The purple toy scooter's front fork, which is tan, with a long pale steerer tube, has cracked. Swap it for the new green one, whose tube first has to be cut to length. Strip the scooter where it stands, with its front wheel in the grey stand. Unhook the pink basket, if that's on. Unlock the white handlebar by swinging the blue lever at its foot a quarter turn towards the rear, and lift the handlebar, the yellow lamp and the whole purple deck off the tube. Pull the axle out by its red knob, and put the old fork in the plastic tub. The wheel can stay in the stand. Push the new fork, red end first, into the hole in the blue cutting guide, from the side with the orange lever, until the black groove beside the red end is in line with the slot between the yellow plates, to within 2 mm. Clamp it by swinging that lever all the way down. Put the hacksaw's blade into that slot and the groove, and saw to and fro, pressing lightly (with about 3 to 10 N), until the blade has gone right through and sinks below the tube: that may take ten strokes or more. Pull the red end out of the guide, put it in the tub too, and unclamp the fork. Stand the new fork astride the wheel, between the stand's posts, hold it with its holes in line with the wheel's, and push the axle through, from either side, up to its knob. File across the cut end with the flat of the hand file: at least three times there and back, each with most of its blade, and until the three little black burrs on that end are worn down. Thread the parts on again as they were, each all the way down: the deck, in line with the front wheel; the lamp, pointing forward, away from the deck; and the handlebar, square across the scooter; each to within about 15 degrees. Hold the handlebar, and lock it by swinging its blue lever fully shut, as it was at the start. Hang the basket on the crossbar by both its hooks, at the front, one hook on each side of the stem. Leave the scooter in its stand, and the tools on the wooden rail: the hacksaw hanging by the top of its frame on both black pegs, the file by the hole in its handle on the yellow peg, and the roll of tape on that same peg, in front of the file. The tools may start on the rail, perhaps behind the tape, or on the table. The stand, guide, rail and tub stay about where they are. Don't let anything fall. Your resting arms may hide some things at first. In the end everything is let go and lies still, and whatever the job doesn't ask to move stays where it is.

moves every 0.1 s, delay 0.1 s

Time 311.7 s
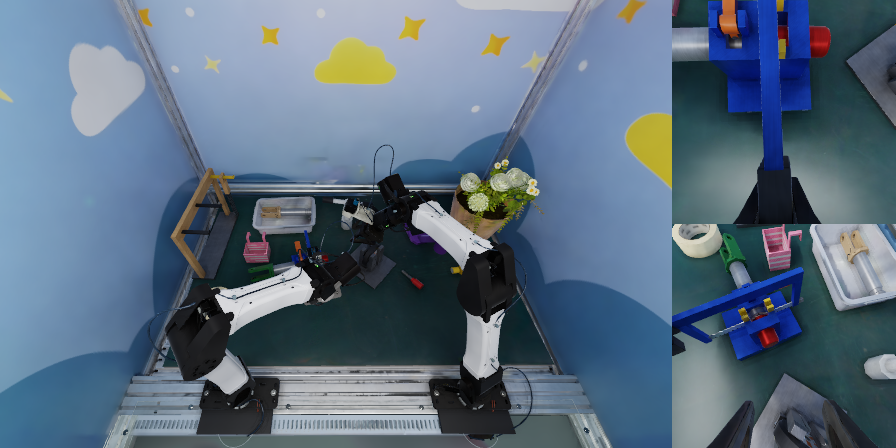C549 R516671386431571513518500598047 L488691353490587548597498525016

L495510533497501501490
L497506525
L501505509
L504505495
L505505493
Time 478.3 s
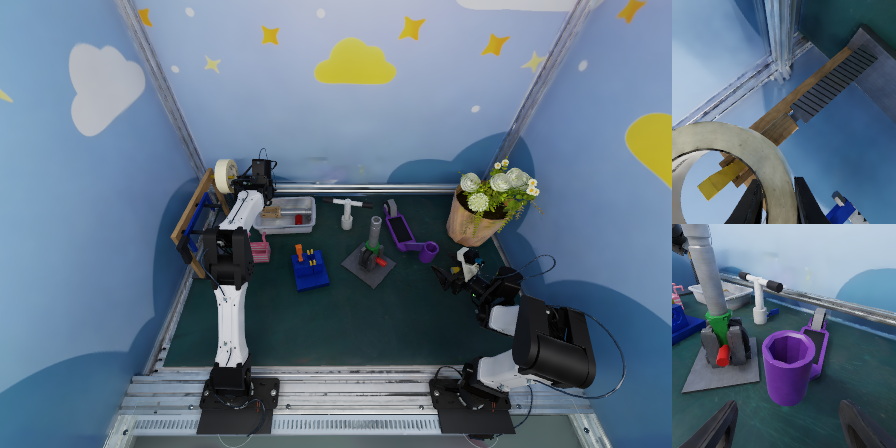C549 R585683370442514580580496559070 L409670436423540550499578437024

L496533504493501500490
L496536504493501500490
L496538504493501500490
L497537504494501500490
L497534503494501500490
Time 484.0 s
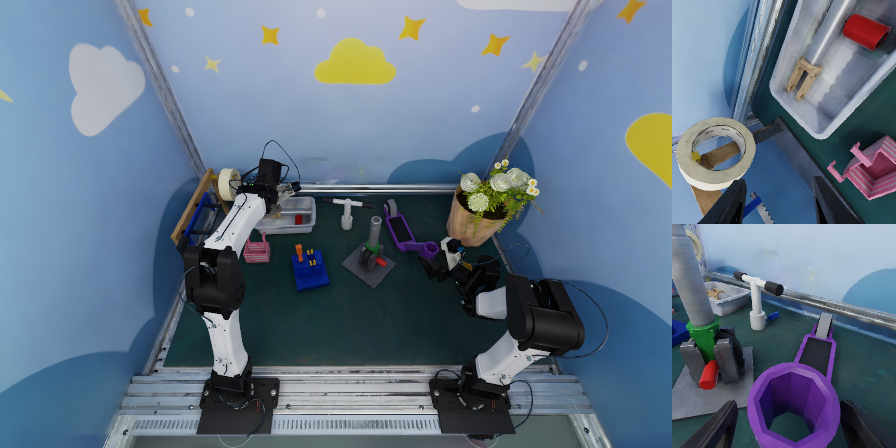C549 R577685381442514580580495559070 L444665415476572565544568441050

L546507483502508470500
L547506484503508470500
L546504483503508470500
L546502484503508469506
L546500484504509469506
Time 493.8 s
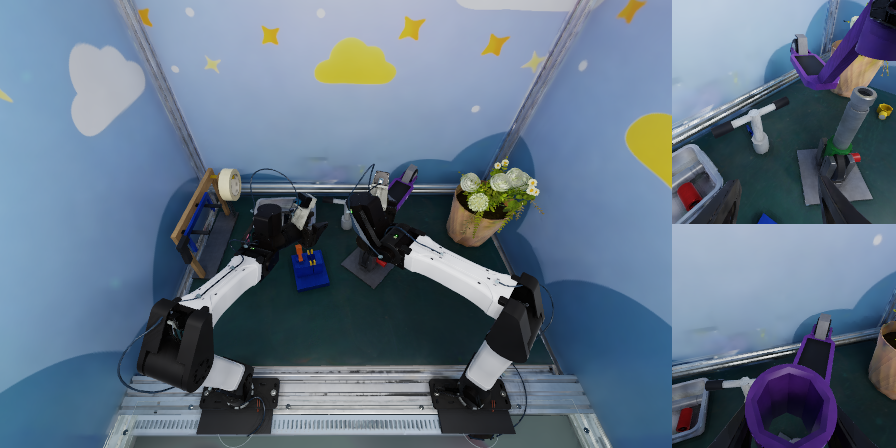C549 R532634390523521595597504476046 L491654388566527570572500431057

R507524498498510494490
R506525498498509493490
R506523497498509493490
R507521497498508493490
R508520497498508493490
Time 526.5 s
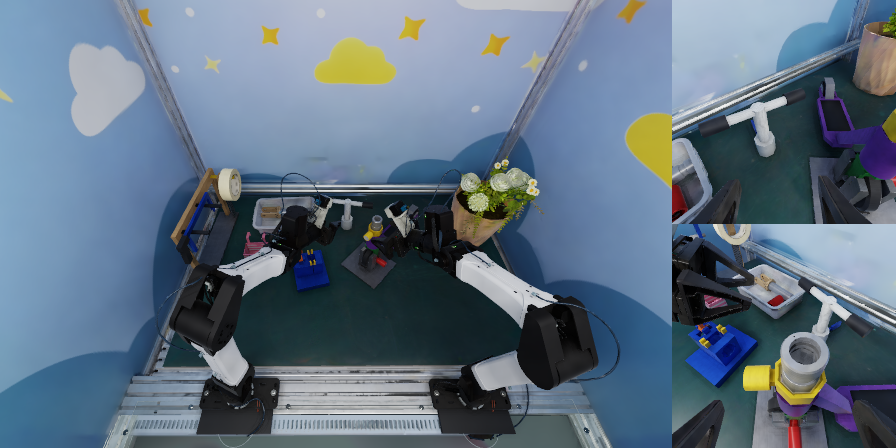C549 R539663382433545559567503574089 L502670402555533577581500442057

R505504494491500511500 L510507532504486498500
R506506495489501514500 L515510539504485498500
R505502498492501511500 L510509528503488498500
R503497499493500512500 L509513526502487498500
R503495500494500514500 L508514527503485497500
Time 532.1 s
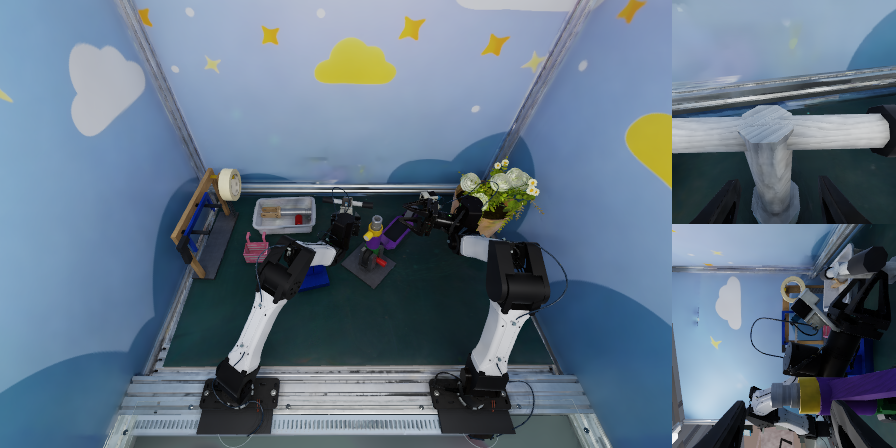C549 R554661400404499528499600501058 L514695434517523596599499483057

L498509508497501502500
L498509506497501502500
L497509503497501502500
L497509501497501502500
L497508501498500502500
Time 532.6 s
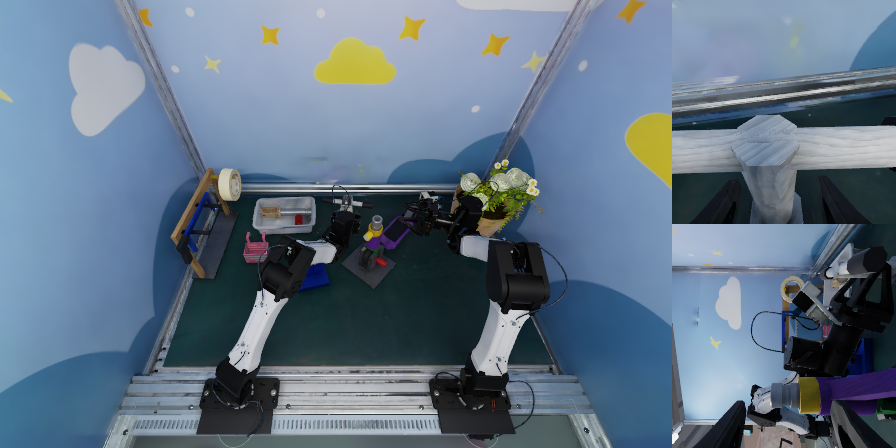C549 R554661400404499528499600500058 L514696436517524596599499483057

L497507501498500502500
L497507501498500502500
L497505501
L498503501
hold
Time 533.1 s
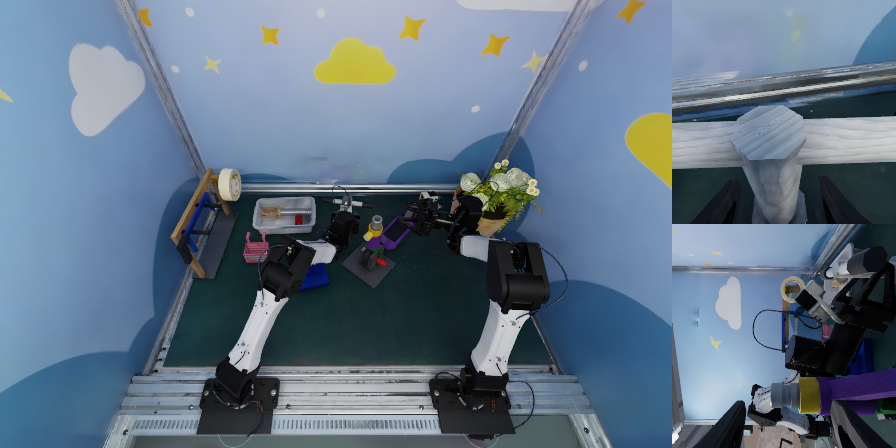C549 R554661400404499528499600500058 L513698436516526595599500483057

hold
hold
L501500499500501500460
L501500499500501500460
L501500499500500500460
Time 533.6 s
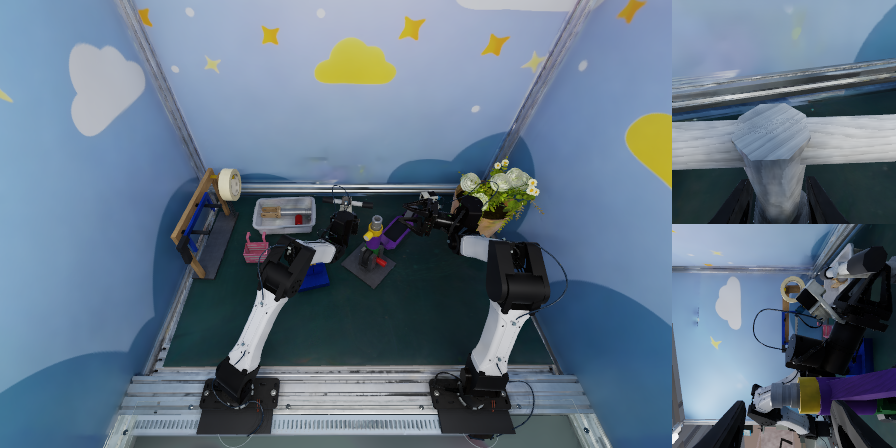C549 R554661400404499528499600500058 L513698436517526595598500483024

L500500500500500500476
L500500499500500500477
L500499499500500500477
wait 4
L500485499
L500470499
L501449489500504500490
L503428479500509500490
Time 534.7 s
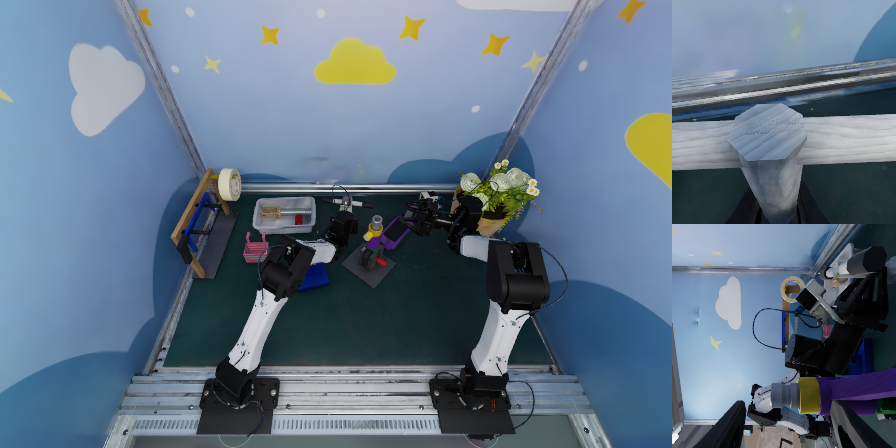C549 R554661400404499528499600500058 L513698436517529594598501482024

L504430482502508498490
L505417479505510497490
L506417476505512497490
L505418469503514499490
L505412467503515499490
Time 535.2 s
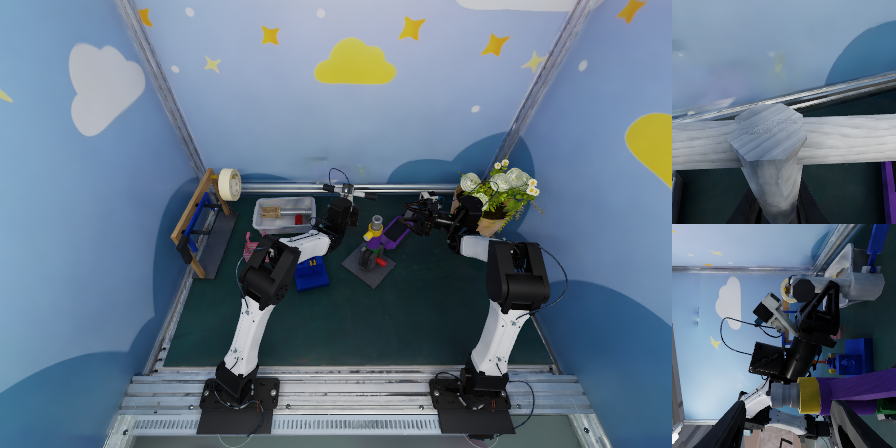C549 R554661400404499528499600500058 L515675428529530591595501470024

L503431476504511498490
L503432474503512498490
L504432472502513499490
L509424464502515499490
L506426472505511497490
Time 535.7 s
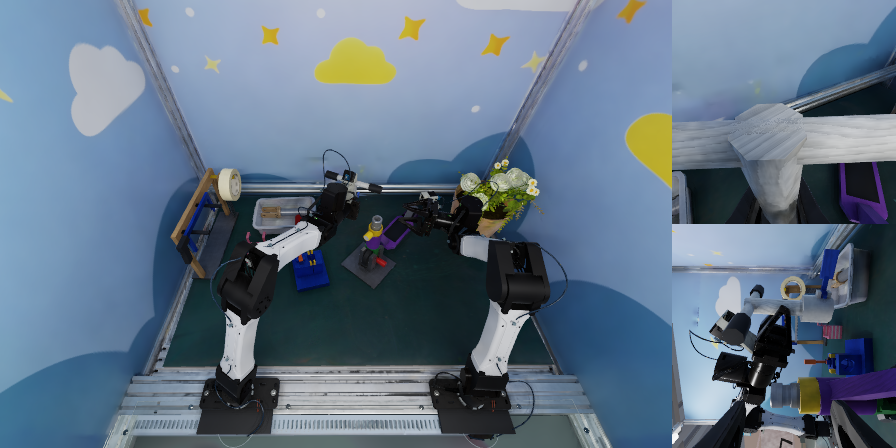C549 R554661400404499528499600500058 L517655418543533584589501454024

L509417467507512496490
L518423459506513496490
L527427449504516497490
L523441457504513497490
L522450460504511497490
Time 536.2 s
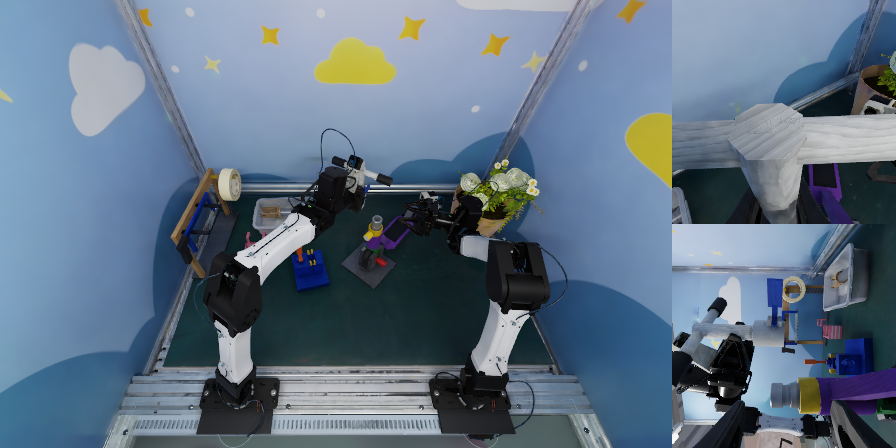C549 R554661400404499528499600500058 L525637406555531578582500442024

L517460466504507497490
L515465469504506497490
L513462471505505496490
L510457474506504495490
L505460479507502494490
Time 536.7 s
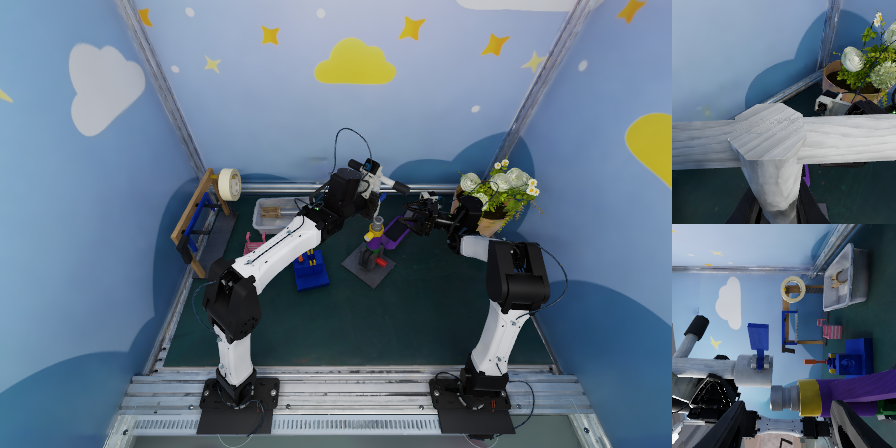C549 R554661400404499528499600500058 L533636396561534571576500435024

L502464484507501494490
L499469487507500494490
L499474488507500494490
L499477489506500494490
L500476491507500494490
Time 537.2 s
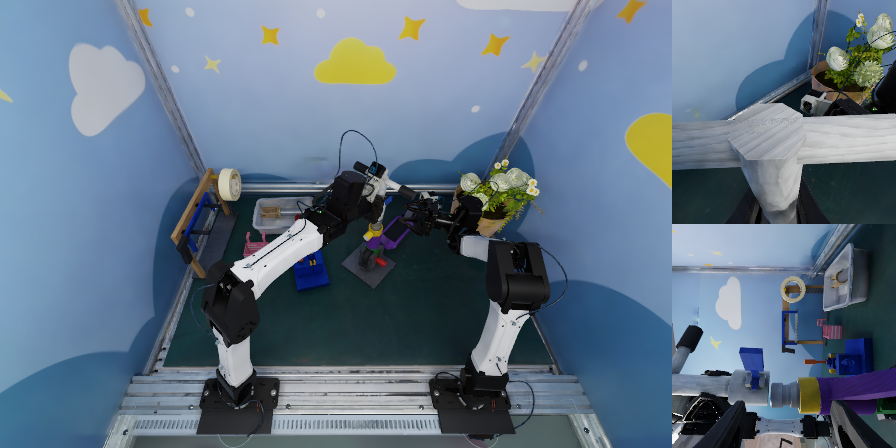C549 R554661400404499528499600500058 L535637393563534570574500433024

L500475491507499494490
L499475492507499494490
L497475492506499495490
L496475494506499495490
L495475495505499495490
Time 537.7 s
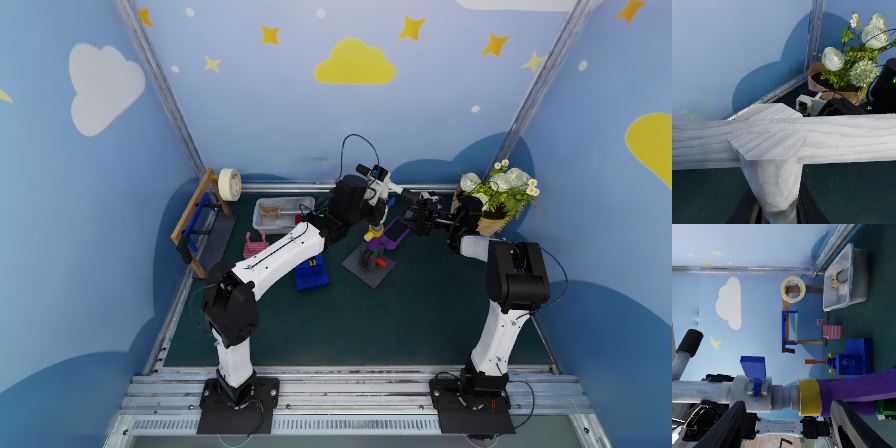C549 R554661400404499528499600500058 L536637392564533570574500433024

L495474495506499495490
L495473495506499495490
L496474495506499495490
L498478497505499495490
L499487499503499497490
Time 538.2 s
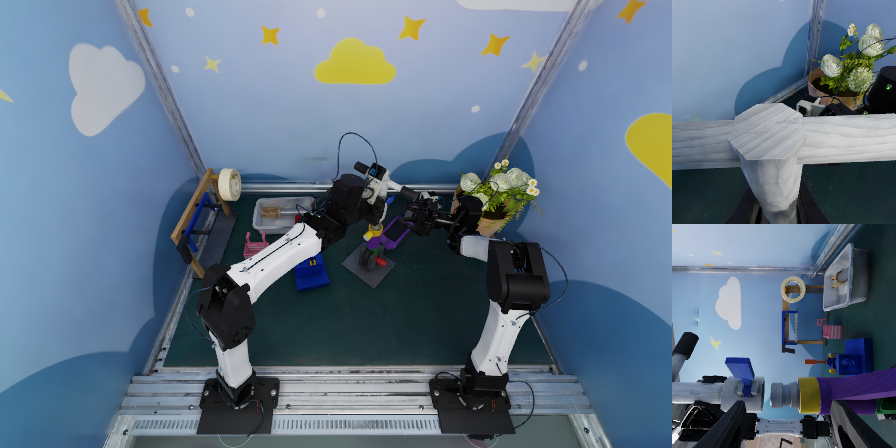C549 R554661400404499528499600500058 L535631391564527572574500433024

hold
L501506501
L501507501
L501507501
L501506501
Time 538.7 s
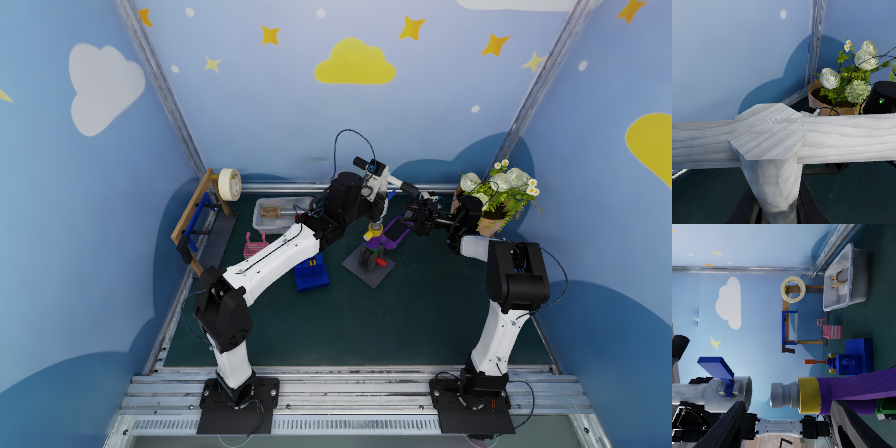C549 R554661400404499528499600500058 L534629391564525573575500434024

L501506501
L501506501
L501506501
L501506501
L501506501
L502510501
L502515501
L502517501
L503513501
L503506501
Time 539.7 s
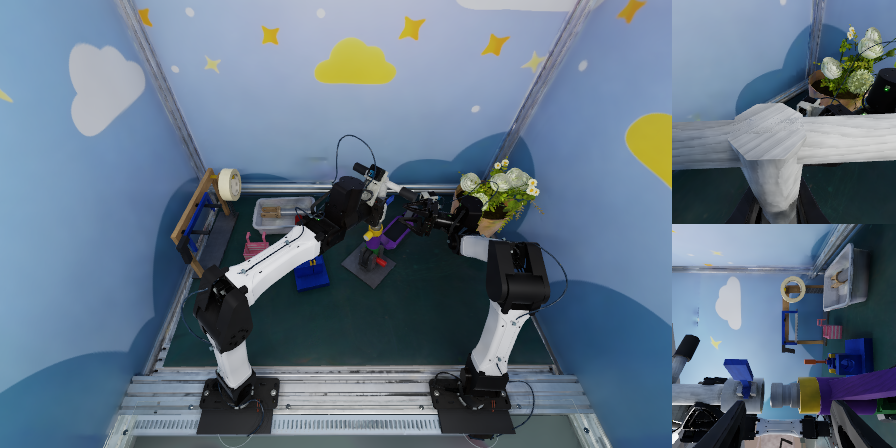C549 R554661400404499528499600500058 L534636390563529572575500434023

L503502502503500498490
L502502502503500498490
L501502502
L501502502
L501502501
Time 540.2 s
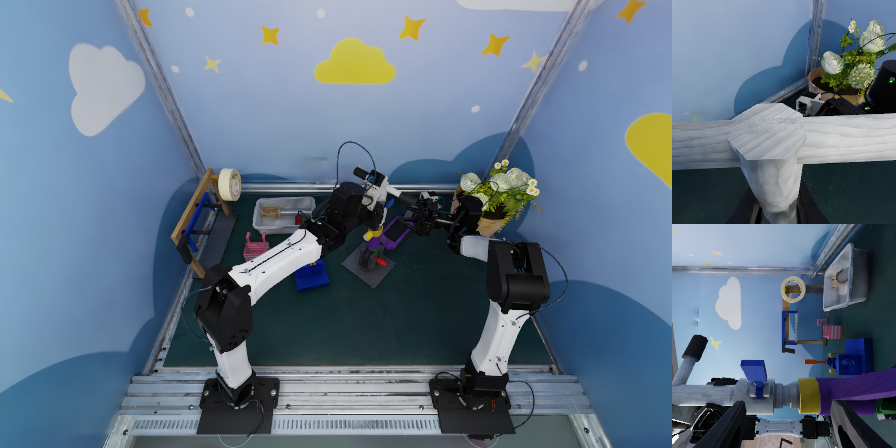C549 R554661400404499528499600500058 L535639391564529572575500434023

L501502501
L501502501
hold
L501494501
L501492501502500498490
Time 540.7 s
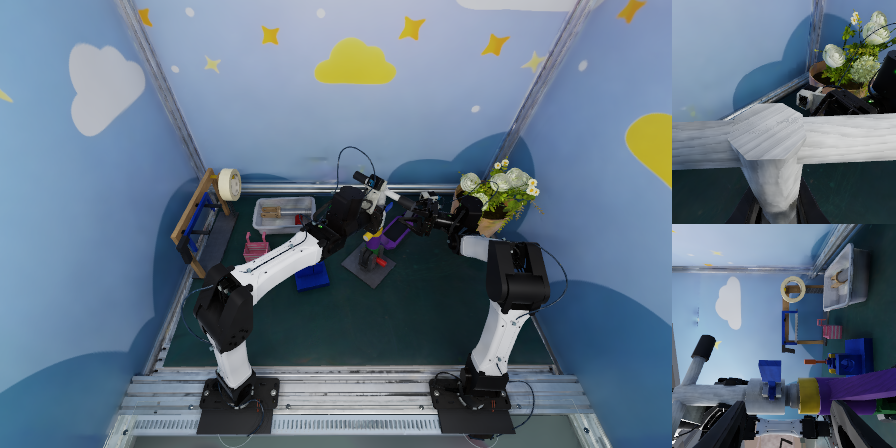C549 R554661400404499528499600500058 L535641391563529572575500434023

L501493501
L501493501
L501494501
L500495501
L500496501
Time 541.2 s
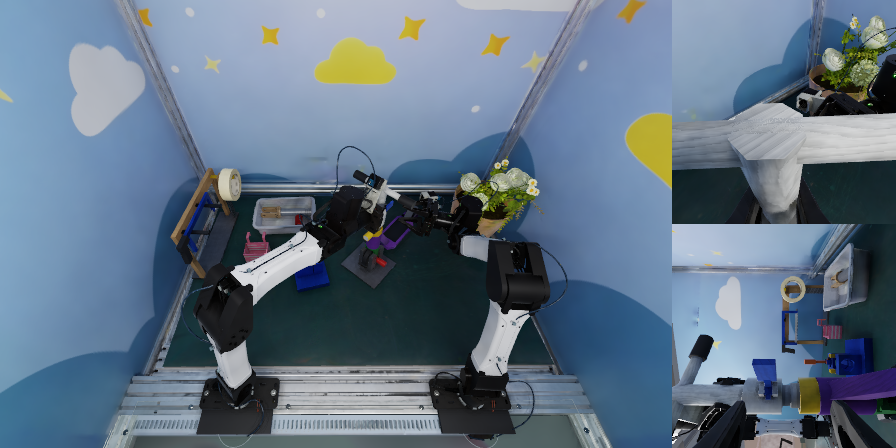C549 R554661400404499528499600500058 L535640391564527572575500434023

L500497500
L500497500
L500497500
L500497500
L500497500
L500497500
L500498500
L500497500
L500498500
L500497500
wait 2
L500506500
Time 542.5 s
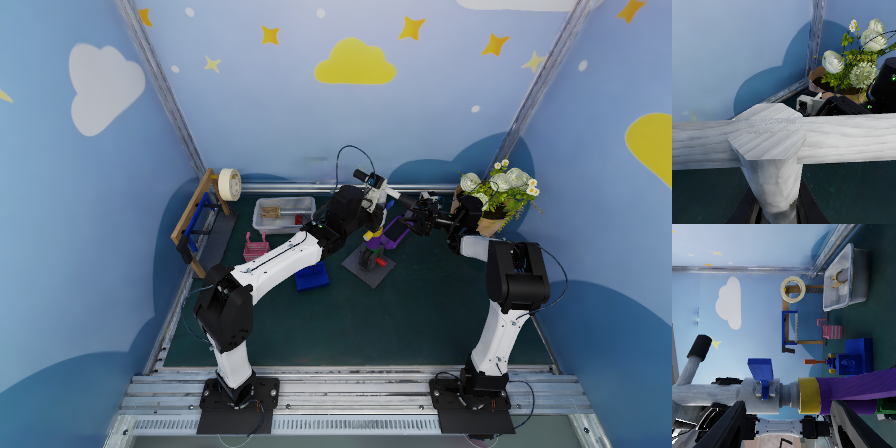C549 R554661400404499528499600500058 L535639391564527572575500434023

L500512499
L500516499
L500519499
L499520499
L499519499
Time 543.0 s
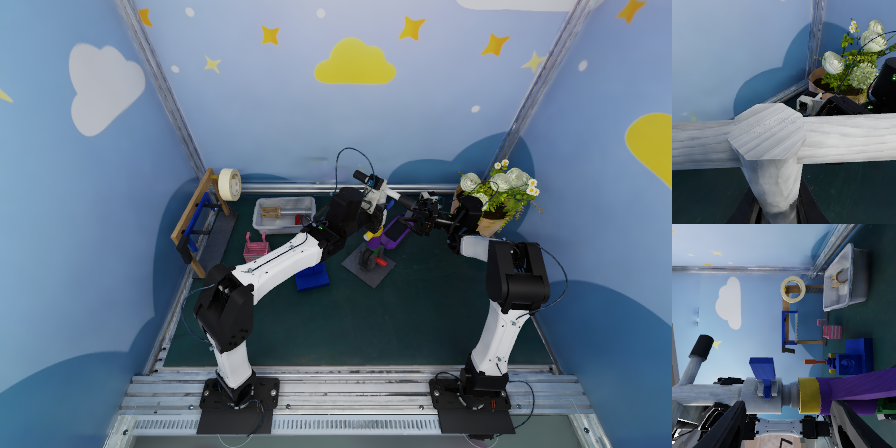C549 R554661400404499528499600500058 L535641391564525572575500434023

L499519499
L499521499
L499521499
L499520499
L499518499
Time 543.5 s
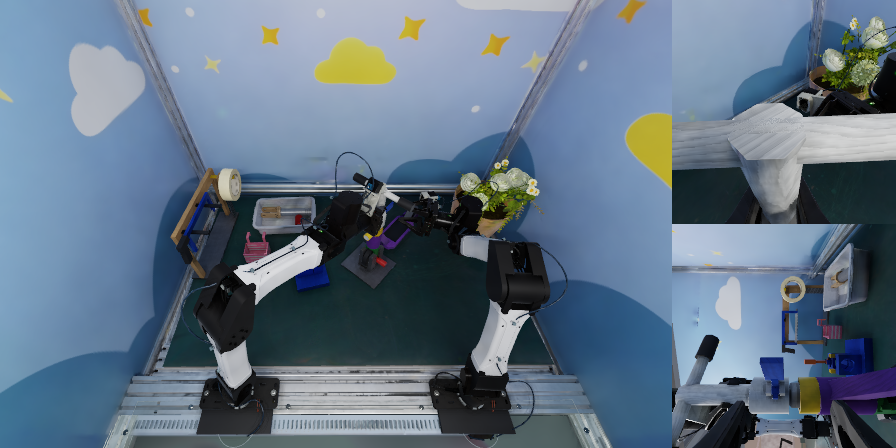C549 R554661400404499528499600500058 L535643391564525573575500434023

L500516499
L500515499
L499515499
L499514499
L500510499
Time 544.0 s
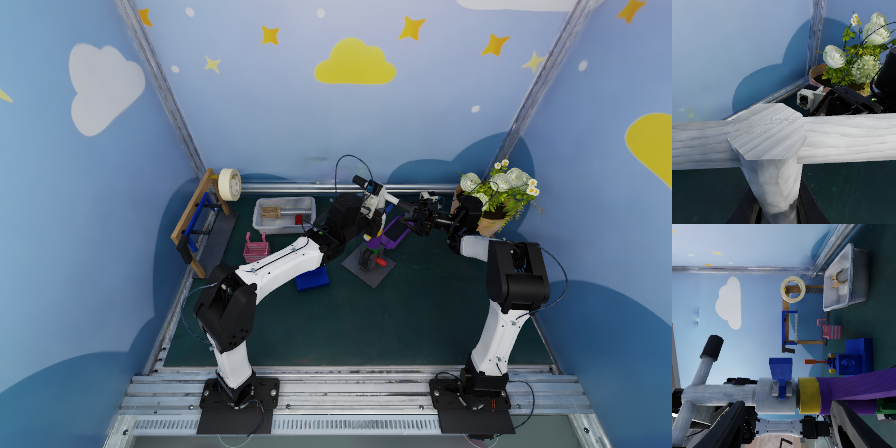C549 R554661400404499528499600500058 L535646391564526572575500434023

L500505500
L500504500
L500504500
L500504500
L500504500
L500504500
L500504500
L500504500
L500504500
L500504500
L500504500
R496500501 L500504500
R492500502 L500504500
R489500503 L500504500
R487500504 L500503500
R485500505 L500503500
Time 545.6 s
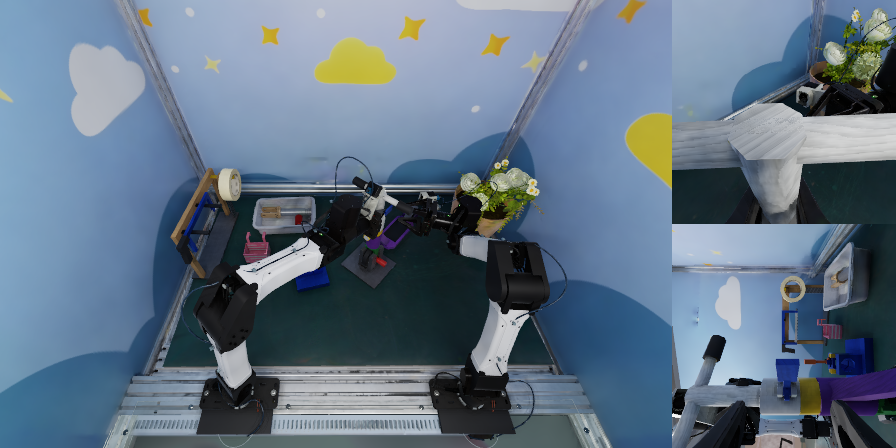C549 R552662399404499527499600500058 L535646391564525572575500434023

R485498507 L500503500
R486497508 L500503500
R487496508 L500503500
R491497507 L500503500
R491497507 L500503500
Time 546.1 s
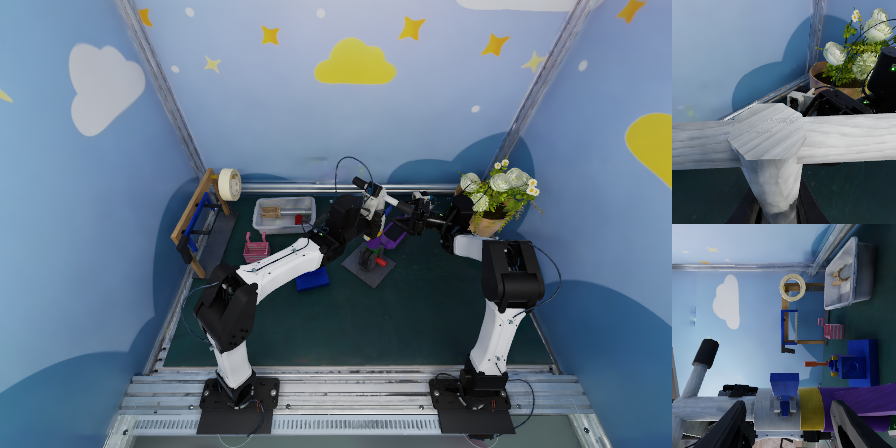C549 R547662400404499527499600500058 L535646391564525572575500434023

R491498507 L500503500
R491497507 L500503500
R490497506502500499500 L500503500
R489497506 L500503500
R490497506 L500503500
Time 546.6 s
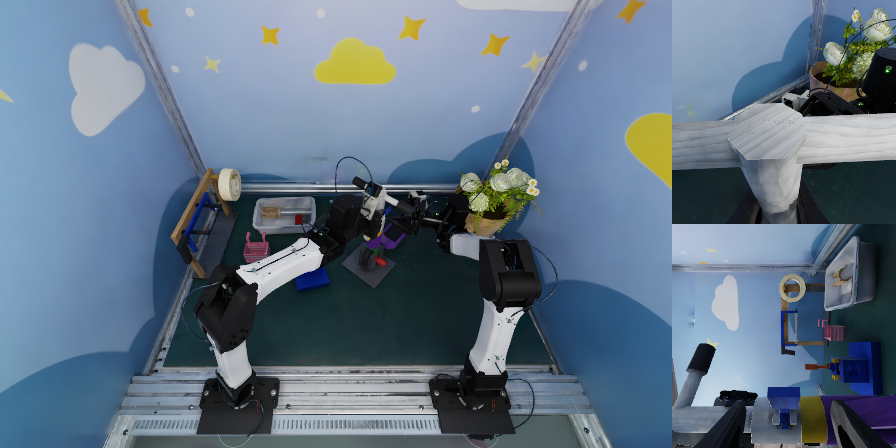C549 R545662402404499527499600500058 L535646391564525572575500434023

R492498505 L500503500
R495499505 L500503500
R497498505 L500503500
R498497504 L500503500
R498497504 L500503500
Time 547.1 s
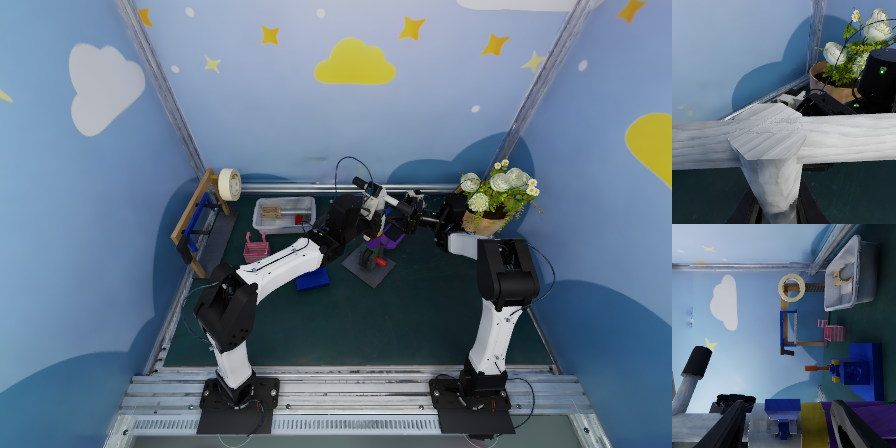C549 R543662402404500526499600500058 L535646391564525572575500434023

R497497504 L500503500
R497497503 L500502500
R498499501 L500502500
L500502500
L500502500
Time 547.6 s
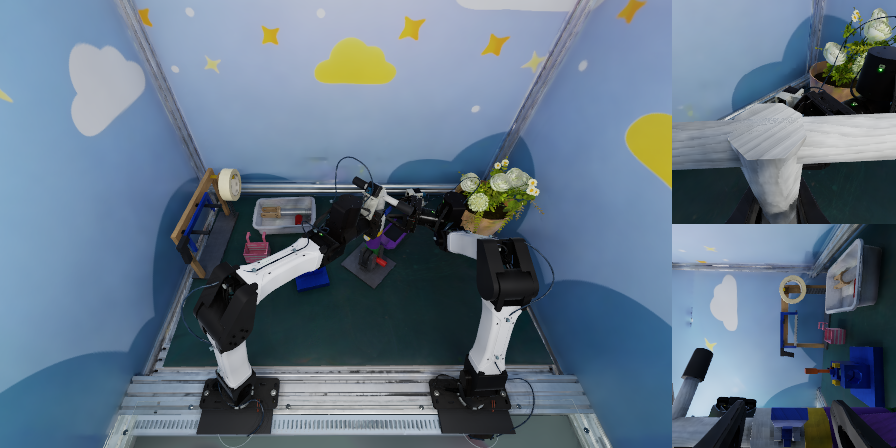C549 R543661403404499527500600501058 L535646391564525572575500434023

L500502500
L500502500
L500502500
R500500500499500500495 L500502500
R500500500499500500495 L500502500
R500500500500500500493 L500502500
R500499500500500500493 L500502499
R500499500500500500493 L500502499
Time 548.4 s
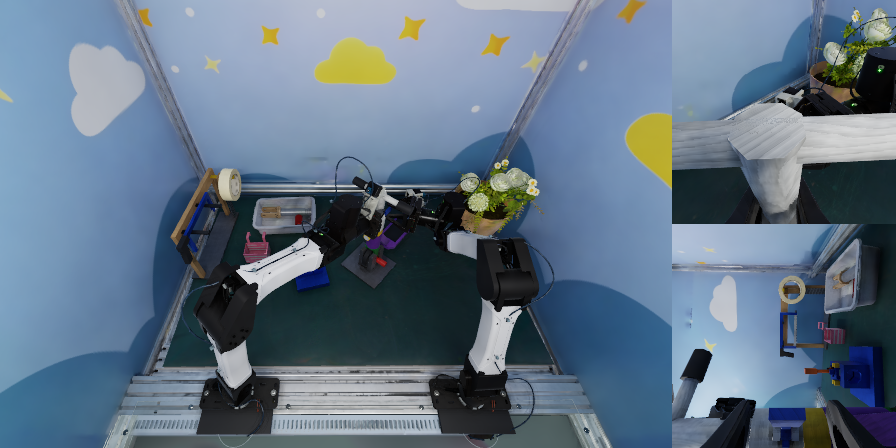C549 R543662403404500527500600501049 L535646391564525572575500434023

R500499500500500500493 L500502499
R500499500500500500493 L500502499
R500499500500500500493 L500502499
R500499500501500500493 L500502499
R500499500501500500493 L500502499
